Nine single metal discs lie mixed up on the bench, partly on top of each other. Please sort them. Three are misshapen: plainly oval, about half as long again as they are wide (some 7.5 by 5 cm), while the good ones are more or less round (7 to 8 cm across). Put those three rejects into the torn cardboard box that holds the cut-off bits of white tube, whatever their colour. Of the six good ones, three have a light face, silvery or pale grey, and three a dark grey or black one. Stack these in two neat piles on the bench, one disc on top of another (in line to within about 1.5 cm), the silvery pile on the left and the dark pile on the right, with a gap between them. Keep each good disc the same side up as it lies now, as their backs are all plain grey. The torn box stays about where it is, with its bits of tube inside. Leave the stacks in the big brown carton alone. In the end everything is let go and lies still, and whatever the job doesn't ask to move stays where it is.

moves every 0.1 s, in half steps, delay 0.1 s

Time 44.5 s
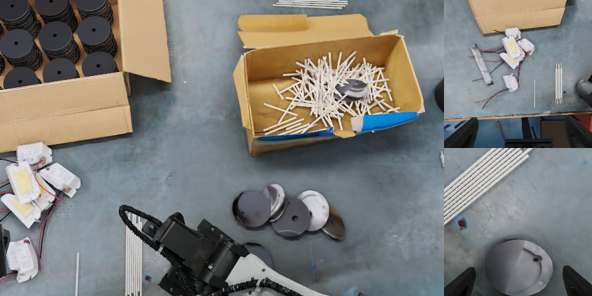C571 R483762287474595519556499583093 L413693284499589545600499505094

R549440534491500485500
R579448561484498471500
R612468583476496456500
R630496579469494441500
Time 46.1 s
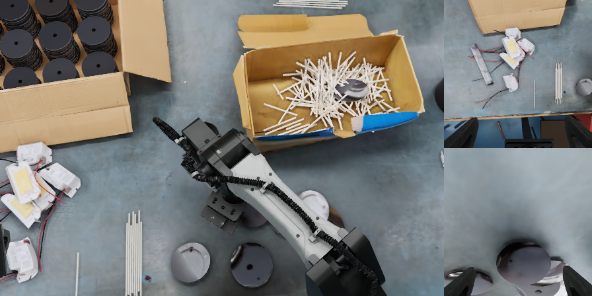C571 R509761313513599497555495583093 L413693284499589545600499505094

R529502490493496489500
R527500490493496489500
R523500490493498491500
R517500491495500494500
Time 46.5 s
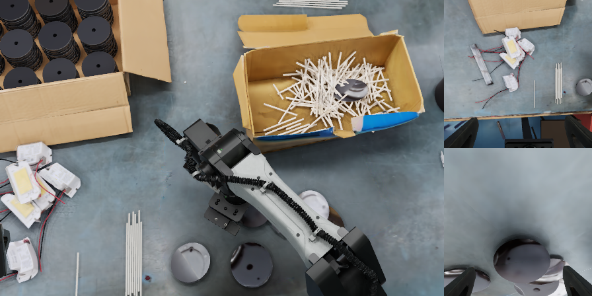C571 R511761313516599496554495584093 L413693284499589545600499505094

R509502493
R504502496
hold
hold
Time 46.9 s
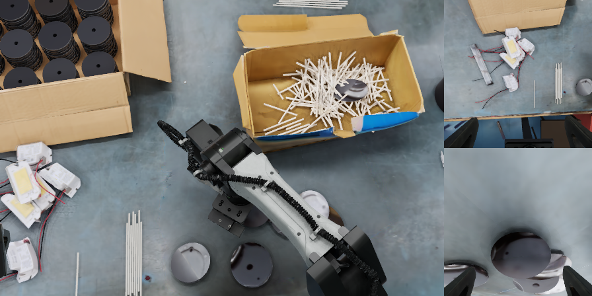C571 R512761312519598494554495584093 L413693284499589545600499505094

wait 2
R502510502
R508518503
R508524503
R501520510506500504500
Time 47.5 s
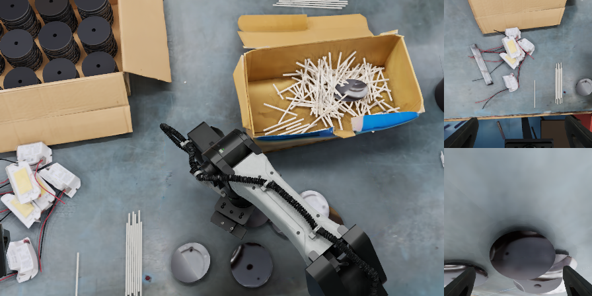C571 R515763310521597491554496584093 L413693284499589545600499505094

R488508519511498509500
R484502519511498511500
R484498519511498511500
R482498519511498511500
